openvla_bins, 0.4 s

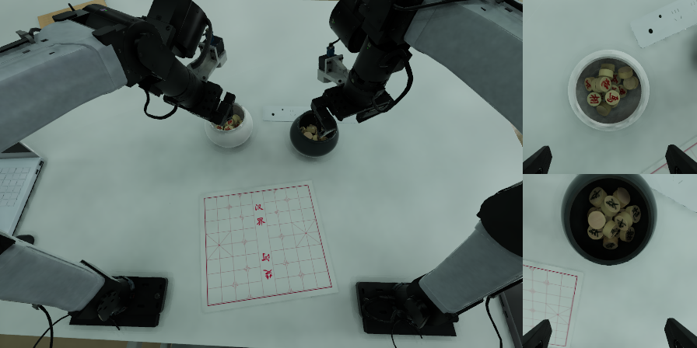R 170 -106 466, 0 38 92, 93 -34 14, 94. L -114 -149 494, 19 2 98, 90 41 -18, 94. Camera 561, -1 -40 -92

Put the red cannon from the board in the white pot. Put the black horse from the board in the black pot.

130 131 126 128 128 128 255 126 131 127 128 128 128 255
